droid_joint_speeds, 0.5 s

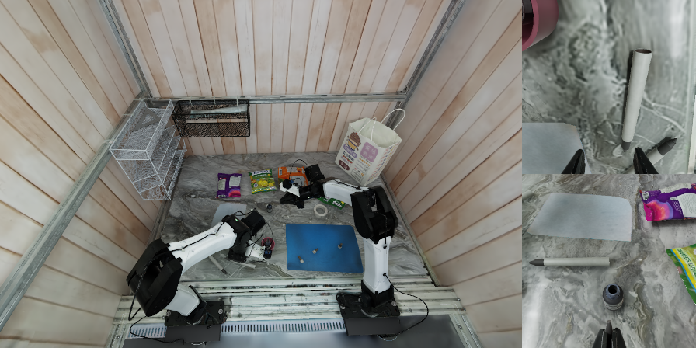R joints 17 121 82 -22 -53 -55, 406 -38 90, 3 85 -53, 100 -5 -3, 6. L joints -45 86 53 -56 -6 60, 188 145 71, 9 5 -99, -96 25 -8, 37. Camera -117 61 905, 64 -1 -76, -3 -100 -2

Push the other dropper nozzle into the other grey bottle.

[0.00, 0.00, 0.00, 0.00, -0.01, -0.01, 1.00, -0.02, 0.04, -0.04, 0.05, 0.00, 0.03, 0.62]
